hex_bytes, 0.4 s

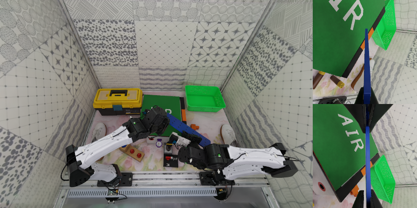R 160 614 301, -20 40 89, 43 -79 45, 10. L 74 601 366, 56 61 56, 42 -79 44, 5. Camera 886, 2 77 63, 100 -2 0

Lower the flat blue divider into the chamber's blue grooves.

7FC7FB8047FB7F97F2FFF8037EE80080D7FB7FC83B
